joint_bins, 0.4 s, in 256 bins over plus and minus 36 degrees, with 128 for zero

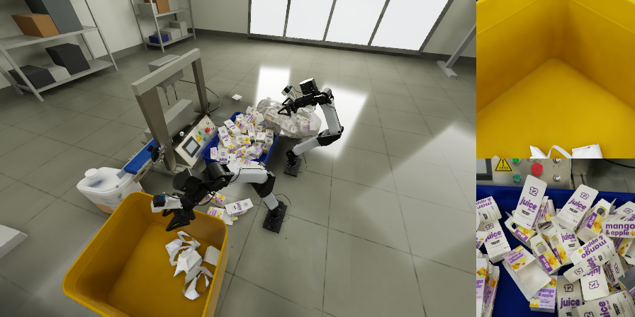R joints -9 51 107 -89 -6 -10, 143 -224 440, 85 -2 -53, 2 -100 7, 95. L joints 52 113 142 -64 0 0, 313 623 396, 50 64 -58, 79 -61 0, 60. Camera -44 810 1017, 30 -65 -70, -91 -42 0

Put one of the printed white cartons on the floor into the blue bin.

128 128 128 128 128 128 255 110 96 91 113 128 134 162
